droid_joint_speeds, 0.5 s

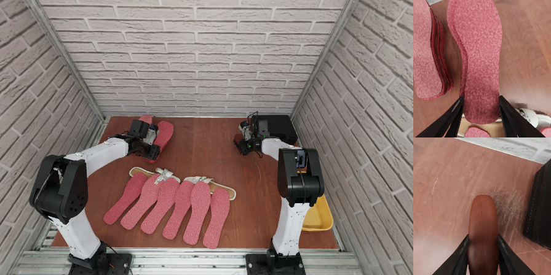R joints 2 119 77 -12 -12 -16, 511 -253 51, 57 23 -79, 37 -93 0, 43. L joints -14 108 74 -27 -2 6, 444 199 81, 47 -8 -88, -31 -95 -8, 56. Camera -52 -57 802, 63 -1 -78, 0 -100 1

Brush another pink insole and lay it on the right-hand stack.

[0.00, 0.00, 0.00, 0.00, 0.00, 0.00, 0.70, 0.00, 0.00, 0.00, 0.00, 0.01, -0.01, 0.51]
